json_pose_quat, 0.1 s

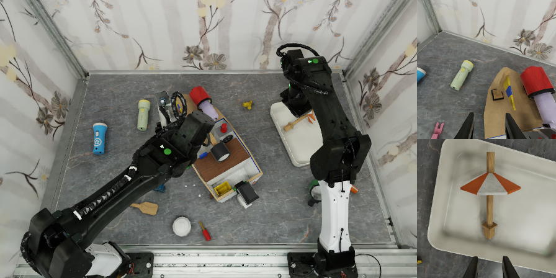R 477 -268 119, 11 -26 -96, -87 -49 3, 25. L 378 143 237, 84 26 -49, 32 -94 6, 35. Camera 2 36 858, 45 0 -89, 0 -100 0
{"right": {"position": [0.477, -0.268, 0.119], "rotation": [0.084, 0.856, -0.497, 0.113], "gripper": 0.025}, "left": {"position": [0.378, 0.143, 0.237], "rotation": [0.058, -0.848, -0.156, -0.503], "gripper": 0.035}}

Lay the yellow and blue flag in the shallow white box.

{"right": {"position": [0.477, -0.268, 0.117], "rotation": [0.087, 0.856, -0.496, 0.112], "gripper": 0.027}, "left": {"position": [0.388, 0.129, 0.239], "rotation": [0.116, -0.840, -0.200, -0.491]}}
